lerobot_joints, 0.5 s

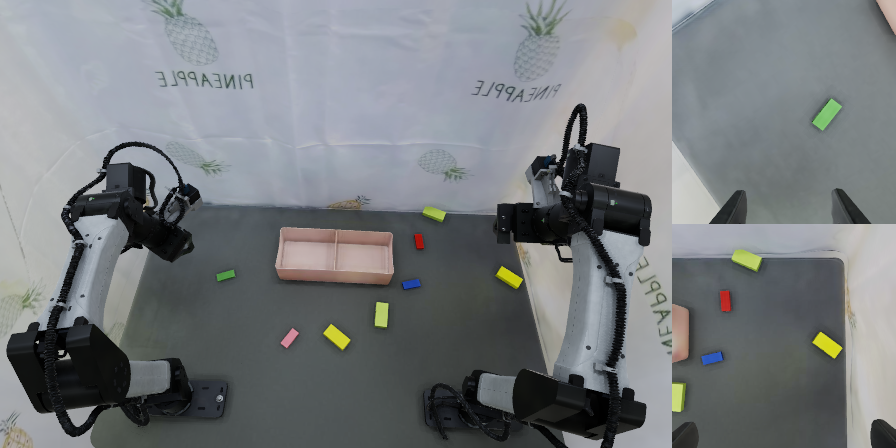R joints -13 78 98 -85 -5 -11, 274 -355 300, 44 0 -90, 0 -100 0, 94. L joints 10 78 70 -65 13 41, 287 323 171, 31 -17 -94, -54 -84 -2, 47. Camera -117 -14 926, 52 1 -85, 4 -100 2
{"right_j1.pos": -12.5, "right_j2.pos": 77.6, "right_j3.pos": 97.9, "right_j4.pos": -84.5, "right_j5.pos": -5.5, "right_j6.pos": -11.4, "right_grip.pos": 100, "left_j1.pos": 9.7, "left_j2.pos": 78.1, "left_j3.pos": 69.6, "left_j4.pos": -65.0, "left_j5.pos": 12.8, "left_j6.pos": 40.6, "left_grip.pos": 50}

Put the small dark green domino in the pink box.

{"right_j1.pos": -12.5, "right_j2.pos": 77.6, "right_j3.pos": 97.9, "right_j4.pos": -84.5, "right_j5.pos": -5.5, "right_j6.pos": -11.4, "right_grip.pos": 100, "left_j1.pos": 3.8, "left_j2.pos": 86.6, "left_j3.pos": 59.9, "left_j4.pos": -52.6, "left_j5.pos": 14.6, "left_j6.pos": 59.2, "left_grip.pos": 44}
